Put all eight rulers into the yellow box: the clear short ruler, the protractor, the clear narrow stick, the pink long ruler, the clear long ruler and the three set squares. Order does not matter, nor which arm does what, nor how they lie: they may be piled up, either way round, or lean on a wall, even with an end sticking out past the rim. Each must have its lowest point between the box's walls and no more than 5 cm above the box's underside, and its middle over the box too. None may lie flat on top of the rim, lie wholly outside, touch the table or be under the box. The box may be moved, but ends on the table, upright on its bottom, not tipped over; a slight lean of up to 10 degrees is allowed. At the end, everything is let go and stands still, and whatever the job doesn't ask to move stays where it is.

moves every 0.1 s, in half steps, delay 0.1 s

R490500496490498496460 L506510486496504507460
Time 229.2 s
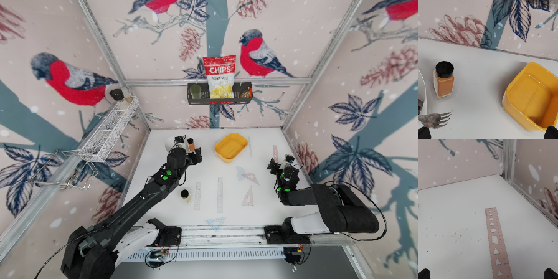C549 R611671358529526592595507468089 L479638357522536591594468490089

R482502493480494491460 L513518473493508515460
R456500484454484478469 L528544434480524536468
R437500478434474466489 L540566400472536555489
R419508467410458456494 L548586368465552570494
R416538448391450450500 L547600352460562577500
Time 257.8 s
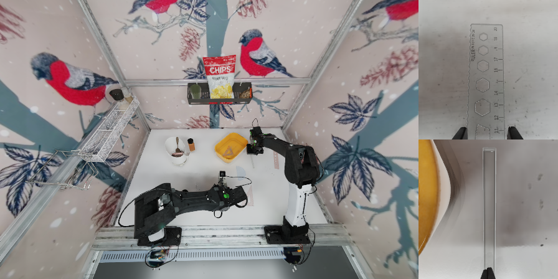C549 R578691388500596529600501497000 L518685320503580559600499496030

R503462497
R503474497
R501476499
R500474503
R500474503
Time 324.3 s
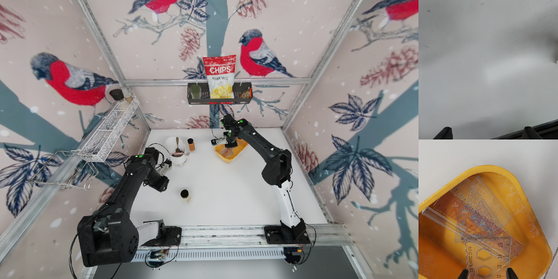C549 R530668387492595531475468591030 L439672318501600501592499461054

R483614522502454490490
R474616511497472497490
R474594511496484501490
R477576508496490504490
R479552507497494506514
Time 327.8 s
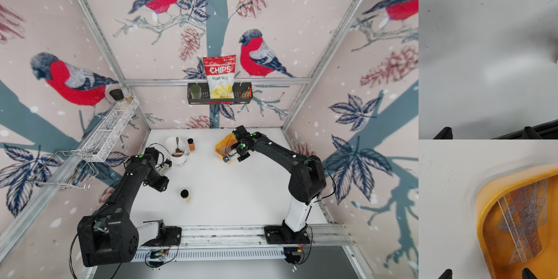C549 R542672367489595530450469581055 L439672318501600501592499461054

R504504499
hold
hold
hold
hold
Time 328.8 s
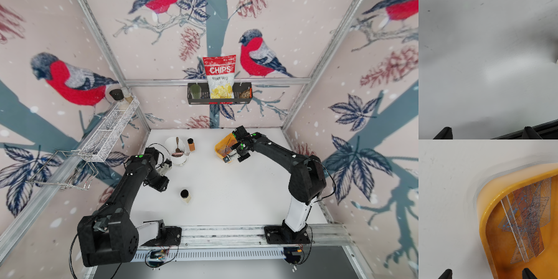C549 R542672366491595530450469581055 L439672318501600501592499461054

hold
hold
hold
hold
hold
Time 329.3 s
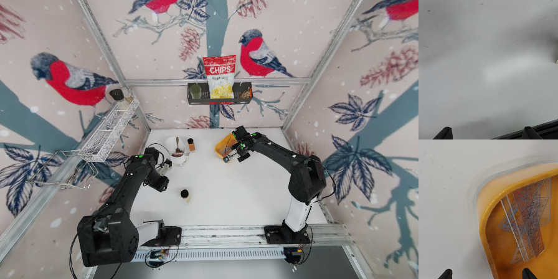C549 R542672366491595530450469581055 L439672318501600501592499461054

done
